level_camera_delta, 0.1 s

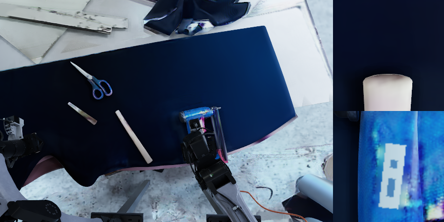R 79 815 17, -8 91 40, 98 -1 20, 69. L -538 832 6, -2 99 10, 93 -1 35, 55. Camera 931, -3 99 16, 100 3 0

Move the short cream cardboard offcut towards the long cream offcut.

R502502500500499500499 L497500503502501502499
